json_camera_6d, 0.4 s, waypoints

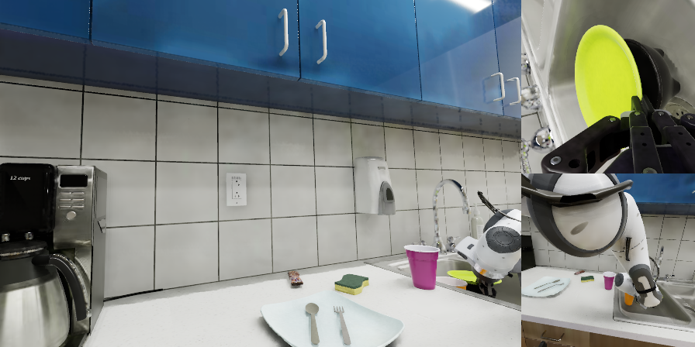R 755 374 885, 41 61 68, -21 79 -58, 5. Camera 417, -2 -100 8
{"arm": {"position": [0.755, 0.374, 0.885], "rotation": [0.886, -0.098, -0.453, -0.209, 0.788, -0.579], "gripper": 0.005}}

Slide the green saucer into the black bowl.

{"arm": {"position": [0.754, 0.387, 0.881], "rotation": [0.884, -0.109, -0.454, -0.197, 0.794, -0.575], "gripper": 0.000}}
